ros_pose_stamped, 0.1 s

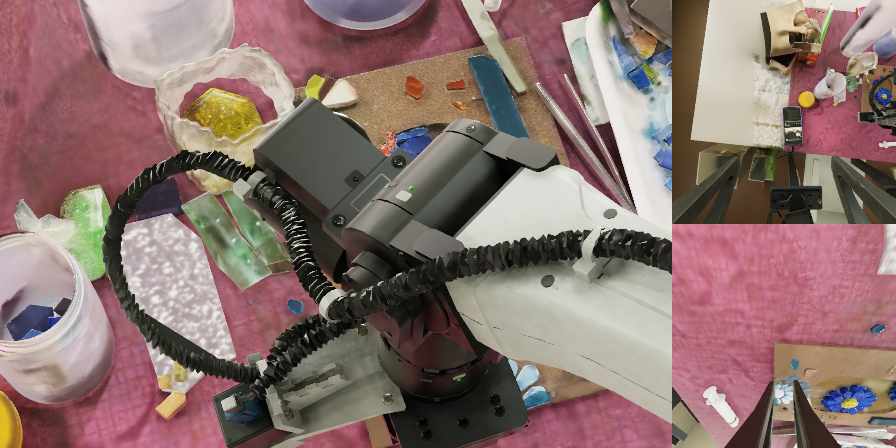R 317 -75 35, -3 -2 -100, 100 -4 -3, 19. L 280 272 307, 47 0 -88, 0 -100 0, 94. Camera 150 46 772, 36 -14 -92, -35 -94 0
right_pose: {position: {x: 0.3166, y: -0.0749, z: 0.0355}, orientation: {x: -0.721, y: -0.693, z: 0.020, w: 0.003}}
right_gripper: {position: 0.0191}
left_pose: {position: {x: 0.2798, y: 0.2723, z: 0.3065}, orientation: {x: 0.970, y: 0.000, z: 0.244, w: 0.001}}
left_gripper: {position: 0.0940}

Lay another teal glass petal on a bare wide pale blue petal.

right_pose: {position: {x: 0.3271, y: -0.0652, z: 0.0261}, orientation: {x: -0.714, y: -0.700, z: 0.003, w: -0.004}}
right_gripper: {position: 0.0189}
left_pose: {position: {x: 0.2798, y: 0.2722, z: 0.3066}, orientation: {x: 0.970, y: 0.000, z: 0.244, w: 0.001}}
